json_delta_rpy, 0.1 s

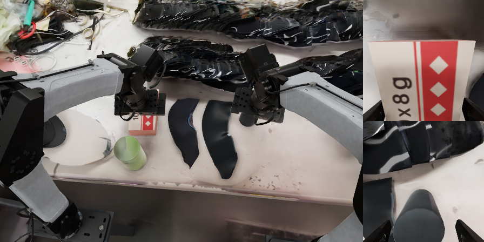R 355 -147 74, 29 -4 -96, -13 -99 1, 83. L 331 171 41, 16 3 -99, 12 -99 -1, 94. Camera 6 -11 699, 42 9 -90, 14 -99 -3

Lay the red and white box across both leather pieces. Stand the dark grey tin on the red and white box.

{"right": {"position": {"x": 0.0, "y": 0.0, "z": 0.4}}, "left": {"position": {"x": -0.2, "y": -0.5, "z": -1.5}, "grip": 1.00}}
